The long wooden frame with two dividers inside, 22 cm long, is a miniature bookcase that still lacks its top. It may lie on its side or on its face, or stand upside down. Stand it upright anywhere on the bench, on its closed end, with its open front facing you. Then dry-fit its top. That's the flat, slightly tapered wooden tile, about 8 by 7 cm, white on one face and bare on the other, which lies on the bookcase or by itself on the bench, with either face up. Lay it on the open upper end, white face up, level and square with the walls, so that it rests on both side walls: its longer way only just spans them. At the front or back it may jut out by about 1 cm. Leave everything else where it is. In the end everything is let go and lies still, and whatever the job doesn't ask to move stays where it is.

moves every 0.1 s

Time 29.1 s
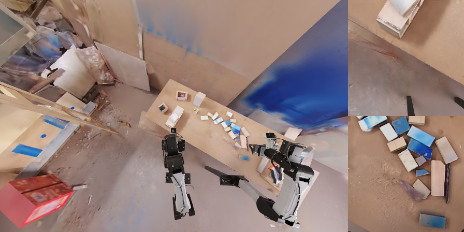C572 R637687258501589546600499500092 L500686265502589545600498498092

L497504513502493500500
L494508525504487501500
L495516537504483500500
L497521544504482501500
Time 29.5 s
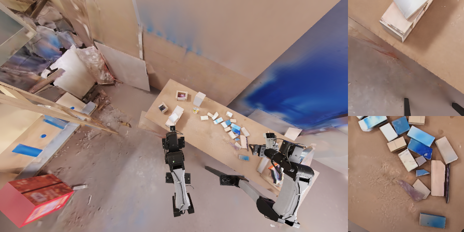C572 R637687258501589546600499500092 L500691270499590544600498507092

L497523546504481501500
L496514535505485501500
L496514534506485501500
L498516535505486501500
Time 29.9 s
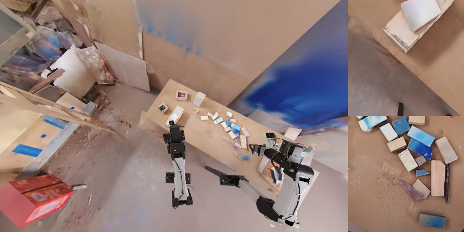C572 R637687258501589546600499500092 L500698280493589544598498520092

L501523540504485501500
L502528542503485502500
L502529541503485502500
L501526540504485502500
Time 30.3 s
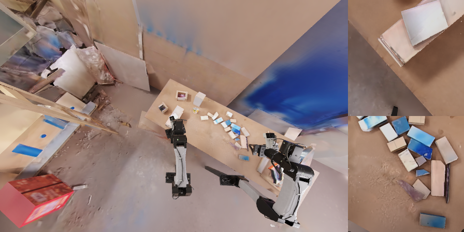C572 R637687258501589546600499500092 L502708291487590541595499531092

L500526540505485502500
L500526541505485503500
L501525541505485503500
L501524542506485503500
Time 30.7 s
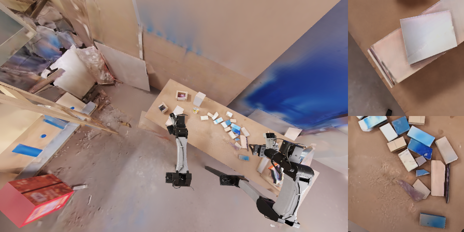C572 R637687258501589546600499500092 L503720300481591537591501542092

L501520544508485503500
L500514544510486503500
L500505535510489503500
L498504530509491503500
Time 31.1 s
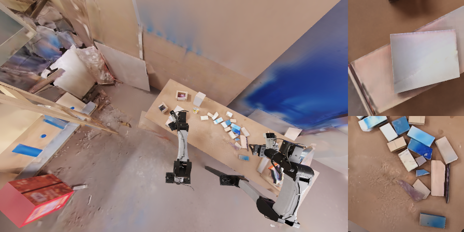C572 R637687258501589546600499500092 L503729309476590537585501552092

L497503527508493503500
L497504527507494503500
L498505524506495502500
L498503521505496502500
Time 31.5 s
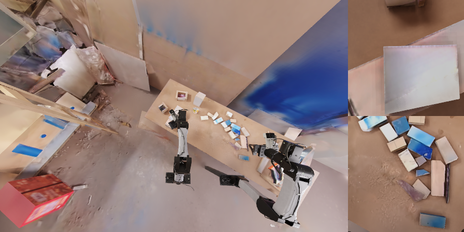C572 R637687258501589546600499500092 L503733314474589538583501556092

L498500519505496502500
L498498518505497503500
L498499516505497503500
L497501514504497503500
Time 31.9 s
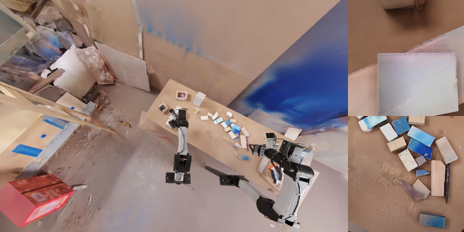C572 R637687258501589546600499500092 L503735316473589538582500557092

L497502514504497502500
L497500513503498502500
L498498512503498502500
L498495511504498502500
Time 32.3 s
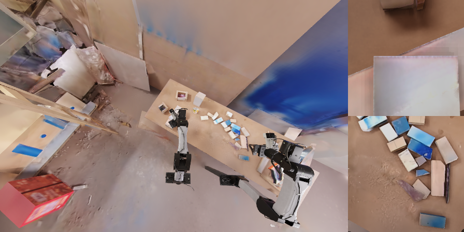C572 R637687258501589546600499500092 L503737317473589538582500557092

L497494510504498502500
L497495509504498502500
L497495509503498502500
L498495508503498502500
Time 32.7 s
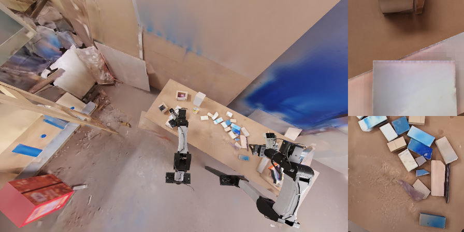C572 R637687258501589546600499500092 L502736318472588540582500558092

L499497506
L499499502
hold
hold
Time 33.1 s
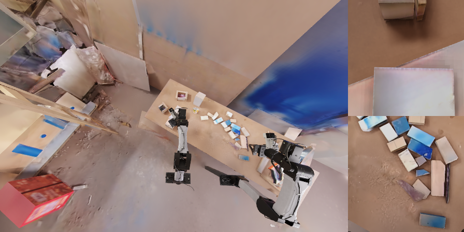C572 R637687258501589546600499500092 L502735319470587540581500559092

hold
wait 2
L501502503
L501503505500502499500
L501505507
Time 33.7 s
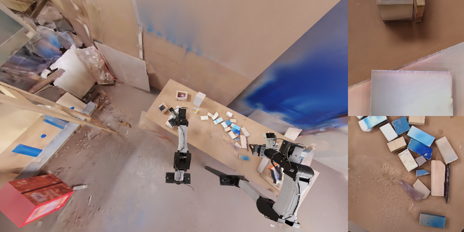C572 R637687258501589546600499500092 L502736320470586541581500559092

L501505507499502498500
L501504505
L501503503
L500502499499502498500
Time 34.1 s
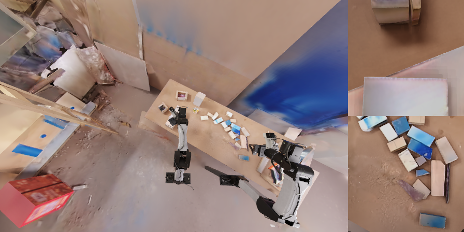C572 R637687258501589546600499500092 L502737322470586541581500559092

L500502499499502498500
L500502498499502498500
L500502499499502498500
L501502499499502498500
L502502499
L501502498
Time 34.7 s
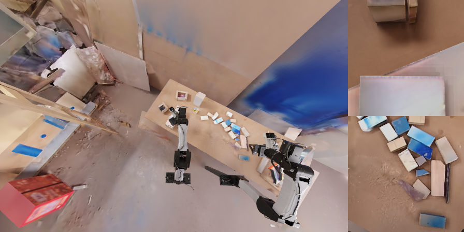C572 R637687258501589546600499500092 L503737322472587541582499558092

hold
L499501498
L498501498
L498501498
L498501498
L496501497
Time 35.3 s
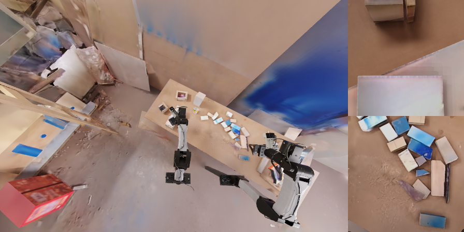C572 R637687258501589546600499500092 L503737322473587541582498557092

L495500497499499500500
L495499497
L497498498
L500498498
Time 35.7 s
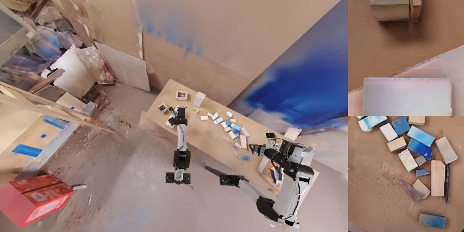C572 R637687258501589546600499500092 L501738322473587540582499558092

L501498498
L501498498
L501497498
L501498498
L501498498
L501498498
L501498498
L501498499
L501498498
L500498499
L500500500
L499502502
L499503503
L499506504
L498509505
L498510505
L498510505
L498509505
L498509505
L498509505
L498509505
L498508505
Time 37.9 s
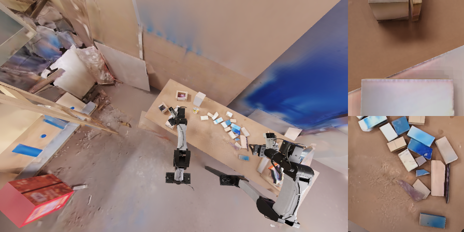C572 R637687258501589546600499500092 L501740322473588540582499557092

L498504504
L499500503
L500498503
L500498502
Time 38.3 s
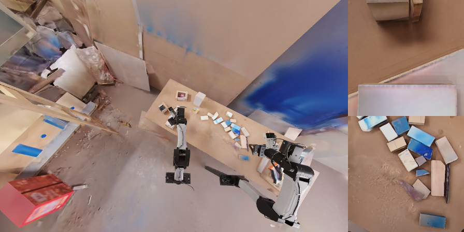C572 R637687258501589546600499500092 L501741323473588540582499558092

L500498501
hold
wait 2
L500499500500500500460
L500499500500500500460
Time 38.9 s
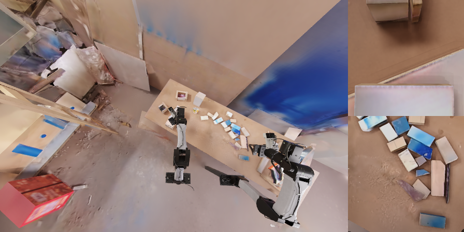C572 R637687258501589546600499500092 L501740323473588540582499558077

L500499500500500500460
L500499500500500500460
L500499500500500500460
L500495497498500500490
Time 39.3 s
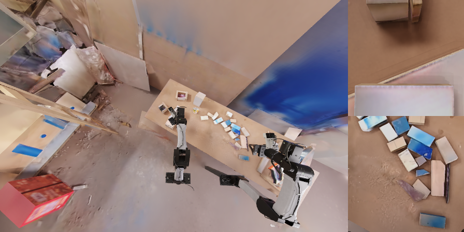C572 R637687258501589546600499500092 L501740323473587540582499558077

L500492493496500500490
L504479492496502500490
L508470488496503501490
L521471484497507501490
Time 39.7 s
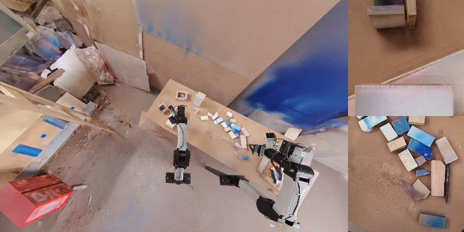C572 R637687258501589546600499500092 L501735324473587541582499557077

L533474480499510500490
L542474477500512500490
L549478474501513500490
L548485472502513500490
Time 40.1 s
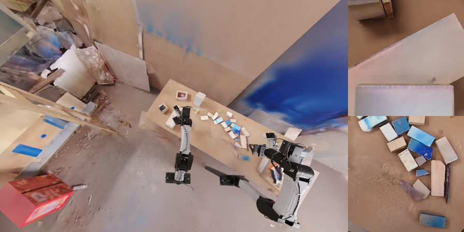C572 R637687258501589546600499500092 L512731320478587544588499547077

L546495471501513500490
L544500475502513499490
L544500479504512499490
L544499480505512499490
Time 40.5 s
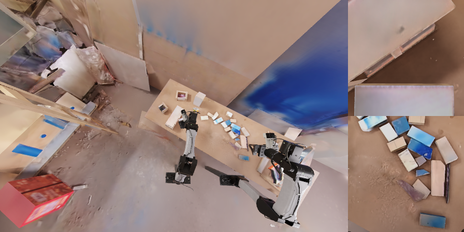C572 R637687258501589546600499500092 L525735312483589543593501536077

L533493486505509499490
L532494487505509498490
L532497486505509498490
L537504479504511499490
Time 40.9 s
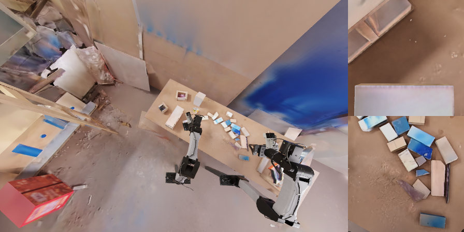C572 R637687258501589546600499500092 L534739308487589544596501527077

L532500483504509499490
L532501485504509498490
L531502486505509498490
L535508481504510498490
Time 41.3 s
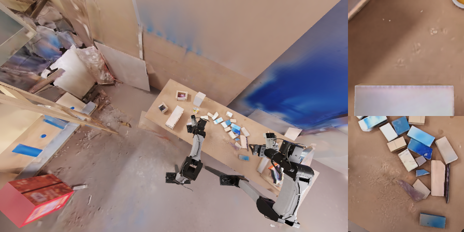C572 R637687258501589546600499500092 L544744303491589545598501518077

L529503484503508498490
L528505486504508498490
L525508489504507498490
L525515485503507499490
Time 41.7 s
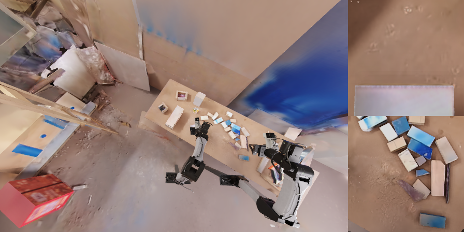C572 R637687258501589546600499500092 L551749299495589546599500510077

L522512487502506499490
L517514491502505499490
L511516492501503499490
L508520491
